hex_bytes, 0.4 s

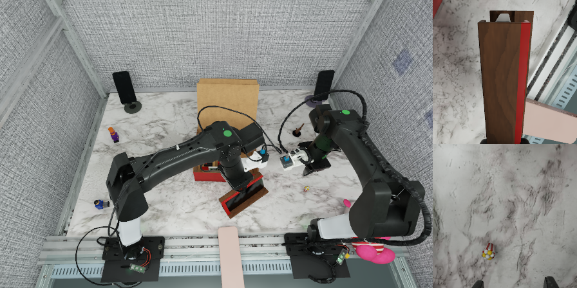R 291 711 367, -16 99 -6, -28 1 96, 39. L 74 686 287, 27 95 -18, 48 -30 -83, 18. Camera 856, 0 84 55, 100 0 0

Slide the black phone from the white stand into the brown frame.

7FF80480080080080097E82A7EF9AE9C36BE9EDFFF
